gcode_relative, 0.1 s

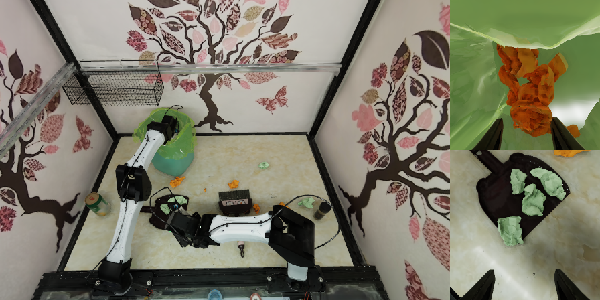R 172 91 91, 43 37 -83, 65 -76 0, 65. L 538 219 76, 23 14 -96, -33 -92 -21, 51. Camera -127 -53 901, 65 -1 -76, -2 -100 0

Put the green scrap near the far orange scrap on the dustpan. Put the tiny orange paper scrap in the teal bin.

T1 G91 G1 X10.7 Y-21.3 Z1.0 A0.0 B0.5 C-4.2 S66.0
T2 G91 G1 X0.7 Y-0.2 Z3.8 A0.1 B-0.6 C-0.4 S51.6
